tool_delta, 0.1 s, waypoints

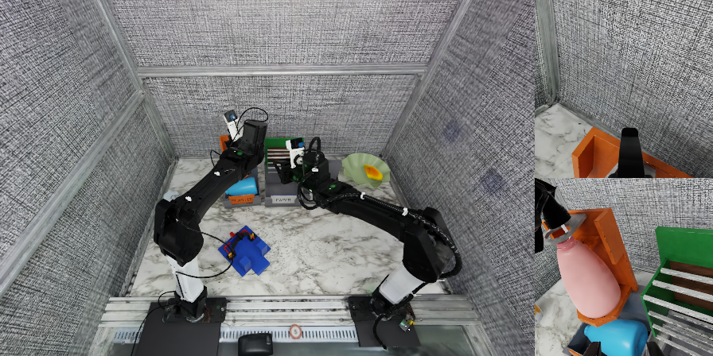R 33 560 564, -60 22 77, 80 26 54, 26. L -130 499 647, -45 23 86, 86 -15 49, 13. Camera 856, -1 75 66, 100 2 0

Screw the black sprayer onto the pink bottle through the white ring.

R499500500501499499501 L510496491499503489487
